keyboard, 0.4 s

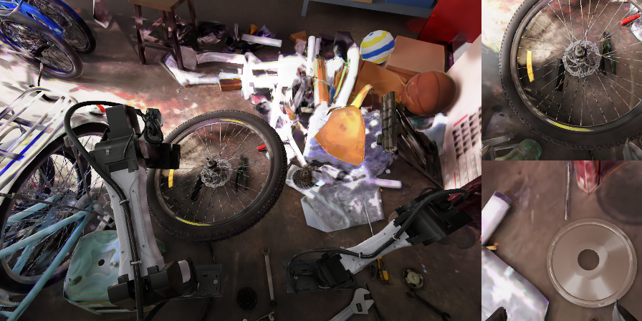R 649 953 345, 49 76 44, 43 23 -87, 71. L -227 580 394, 5 82 57, 100 0 -9, 89. Camera 1089, -1 84 54, 100 1 0

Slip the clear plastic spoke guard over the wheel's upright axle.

R> d32 f40 s13 k5 q1 l2
